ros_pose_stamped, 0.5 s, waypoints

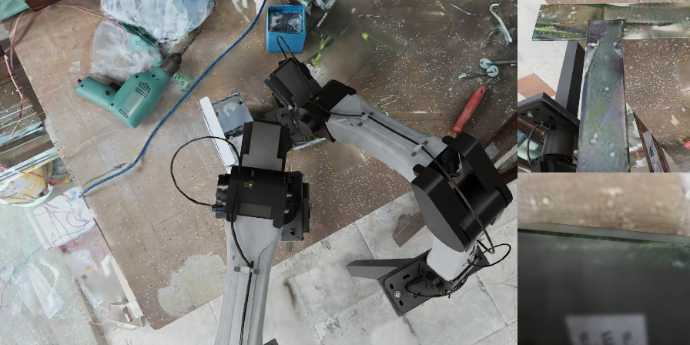R 390 -135 29, 24 -5 -97, -13 -99 1, 91. L 218 -24 189, -22 -35 -91, 87 -49 -2, 27. Camera 179 76 986, 16 -9 -98, -48 -88 0
right_pose: {position: {x: 0.3902, y: -0.1346, z: 0.0288}, orientation: {x: 0.990, y: -0.066, z: 0.120, w: 0.015}}
right_gripper: {position: 0.0911}
left_pose: {position: {x: 0.2175, y: -0.0243, z: 0.1886}, orientation: {x: 0.843, y: 0.495, z: -0.187, w: 0.100}}
left_gripper: {position: 0.0275}

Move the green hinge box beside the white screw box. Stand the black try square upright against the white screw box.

right_pose: {position: {x: 0.3909, y: -0.1360, z: 0.0472}, orientation: {x: 0.991, y: -0.061, z: 0.122, w: 0.010}}
right_gripper: {position: 0.0922}
left_pose: {position: {x: 0.2180, y: -0.0246, z: 0.1905}, orientation: {x: 0.842, y: 0.495, z: -0.187, w: 0.104}}
left_gripper: {position: 0.0000}
